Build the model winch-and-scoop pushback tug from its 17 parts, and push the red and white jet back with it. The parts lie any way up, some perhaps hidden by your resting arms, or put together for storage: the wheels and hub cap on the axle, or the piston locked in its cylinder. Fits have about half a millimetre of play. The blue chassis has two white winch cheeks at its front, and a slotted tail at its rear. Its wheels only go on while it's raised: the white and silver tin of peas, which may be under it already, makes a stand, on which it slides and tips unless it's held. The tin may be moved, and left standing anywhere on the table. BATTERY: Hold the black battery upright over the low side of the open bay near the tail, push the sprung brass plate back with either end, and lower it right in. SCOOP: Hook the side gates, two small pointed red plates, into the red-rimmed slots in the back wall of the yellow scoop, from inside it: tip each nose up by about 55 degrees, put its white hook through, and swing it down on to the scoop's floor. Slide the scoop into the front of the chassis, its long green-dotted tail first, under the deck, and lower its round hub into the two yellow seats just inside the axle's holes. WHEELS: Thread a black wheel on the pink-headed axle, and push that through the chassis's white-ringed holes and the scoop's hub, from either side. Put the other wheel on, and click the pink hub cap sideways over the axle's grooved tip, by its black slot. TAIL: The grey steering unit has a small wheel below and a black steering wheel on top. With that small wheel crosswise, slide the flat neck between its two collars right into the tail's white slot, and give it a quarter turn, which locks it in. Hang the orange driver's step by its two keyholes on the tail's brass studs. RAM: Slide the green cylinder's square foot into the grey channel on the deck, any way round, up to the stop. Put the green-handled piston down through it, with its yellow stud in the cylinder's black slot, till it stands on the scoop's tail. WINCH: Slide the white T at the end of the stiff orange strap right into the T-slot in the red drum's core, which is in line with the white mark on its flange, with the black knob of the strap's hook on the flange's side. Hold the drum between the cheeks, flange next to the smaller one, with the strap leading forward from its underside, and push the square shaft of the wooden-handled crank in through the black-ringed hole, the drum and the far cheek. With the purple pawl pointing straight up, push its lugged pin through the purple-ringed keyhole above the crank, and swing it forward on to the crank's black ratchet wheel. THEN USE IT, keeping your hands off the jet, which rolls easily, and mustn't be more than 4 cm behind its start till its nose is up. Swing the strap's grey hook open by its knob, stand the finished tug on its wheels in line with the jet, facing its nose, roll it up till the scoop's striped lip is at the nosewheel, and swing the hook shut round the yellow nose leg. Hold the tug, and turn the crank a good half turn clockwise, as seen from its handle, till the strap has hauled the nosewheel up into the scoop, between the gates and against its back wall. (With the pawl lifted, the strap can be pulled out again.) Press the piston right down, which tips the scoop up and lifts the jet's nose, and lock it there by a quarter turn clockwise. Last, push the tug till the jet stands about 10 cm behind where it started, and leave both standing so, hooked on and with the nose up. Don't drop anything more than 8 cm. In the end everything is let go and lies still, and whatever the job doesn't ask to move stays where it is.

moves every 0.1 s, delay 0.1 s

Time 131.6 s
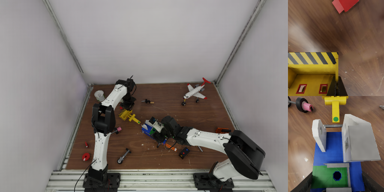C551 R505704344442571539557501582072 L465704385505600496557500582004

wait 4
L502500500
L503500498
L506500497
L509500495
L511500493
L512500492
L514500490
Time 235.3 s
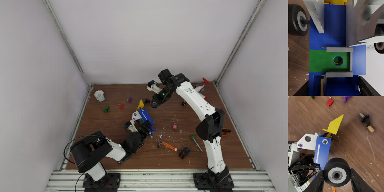C551 R507673376452587507565530570048 L497699353545525586535407509072

hold
L507485504505501498490
L506485504505501498490
L506485504505501498490
R489505501498501501490 L506486504505501498490
R479508501497501502490 L506486504505501498490
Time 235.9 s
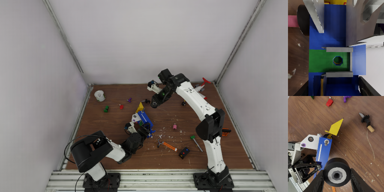C551 R507674376452587507565530569048 L496703352545531584536408514072

R473510502496501503490 L505486504505501498490
R473508499496501504490 L505486504505501498490
R481502499498501503490 L505487504505501498490
R486498500499501503490 L505487503505501498490
R487496501500501503490 L505487503505501498490
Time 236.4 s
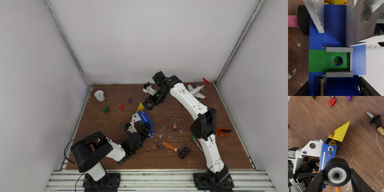C551 R499679376451587503566535567048 L496703352545531584537408514072

R487498500499501503490 L504487503505500497490
R489500499 L503487504504500497490
R489500499 L502488504504499497490
R489499499 L501488503504499497490
R488499499500500502490 L501489503504499498490
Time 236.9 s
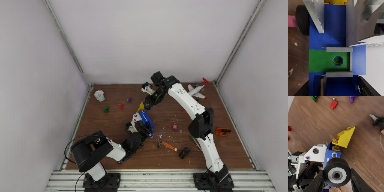C551 R496679377449586502566538565048 L497702352546530583537408513072

R488499499 L500491503503499498490
R491499500 L499494502
R493498500 L498496501
R496497500 L498498501
R496496499 L498499501
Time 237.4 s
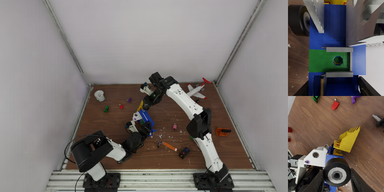C551 R494680377448586502566539564048 L498700353547527584535407510072

R496496499
R496496499
R497496499
R498497500
hold
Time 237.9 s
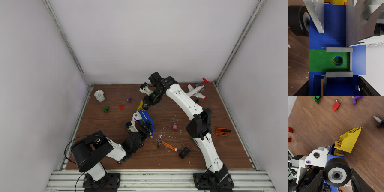C551 R493680376448585502566539565048 L497700353547527584535407510072

hold
hold
hold
hold
hold
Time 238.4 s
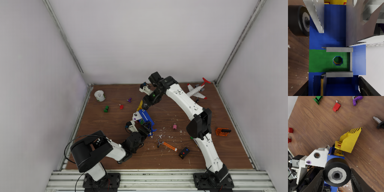C551 R493679377447585503566539565048 L497699353547527584535407510072

hold
L500502499
L500502499
R501498500 L500502499
R502496500502501499490
R504494499502501499490 L499502500
R505493498503502498490 L499502500
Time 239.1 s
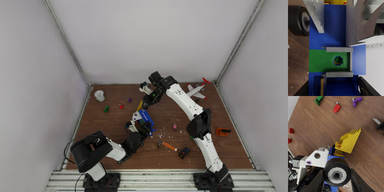C551 R492679377447585503565539565048 L497699353547526584535407510072

R505494498503501498490
R505492498503501498490
R505489499504501499490
R505488499503501499490
R505488499503501499490
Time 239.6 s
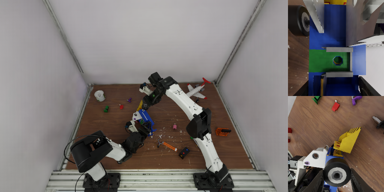C551 R493680377448585503566538565048 L497699353547526584535407510072

R505488498503501499490
R504488498503501499490
R503489497
R502493497
R502499498
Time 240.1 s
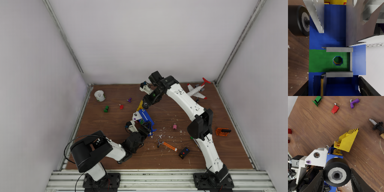C551 R493676377448585507567535566048 L497699353547526584535407510072

R501503499
R501504500
R500504500
R500503501
R500503501
R500503501
R499503501
R499503501
R499503501
R499502501
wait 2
R499502501
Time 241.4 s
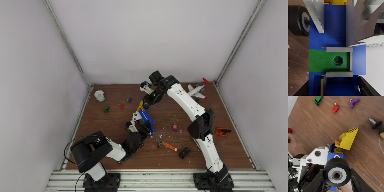C551 R494676376449586507567535565048 L497699353547526584535407510072

R499503501
R499503500
R499503500
R500503500
hold
